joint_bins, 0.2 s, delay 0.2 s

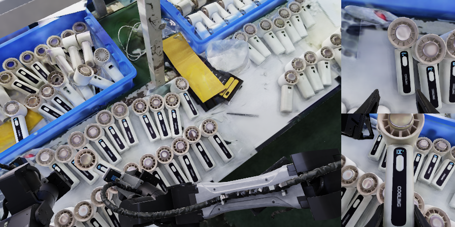R joints 65 100 64 -10 29 26, 262 86 122, 70 34 -63, 45 -89 1, 39. L joints -6 91 60 -30 -7 -13, 380 268 92, 48 6 -87, 14 -99 1, 53. Camera 150 1 761, 30 -20 -93, -56 -83 -1

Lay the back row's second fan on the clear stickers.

128 128 128 128 128 128 66 128 128 129 127 128 128 146
